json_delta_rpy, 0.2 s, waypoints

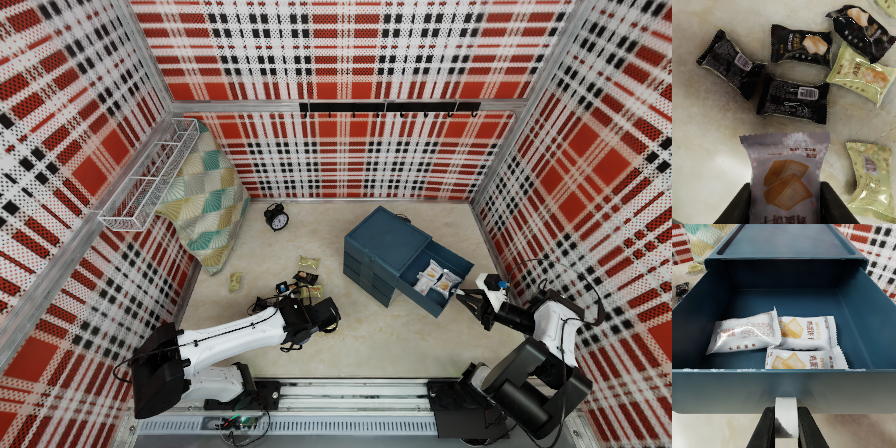R 211 -301 187, 62 70 -37, 75 -66 -1, 13. L 173 171 101, 45 21 -87, 42 -91 -1, 40. Camera -120 49 895, 64 0 -77, 0 -100 0

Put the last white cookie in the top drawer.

{"right": {"rotation": {"roll": 0.0, "pitch": -0.1, "yaw": 0.0}, "grip": 0.00}, "left": {"position": {"x": 4.8, "y": -49.7, "z": 32.0}, "rotation": {"roll": -2.5, "pitch": -2.2, "yaw": -9.1}, "grip": 0.43}}
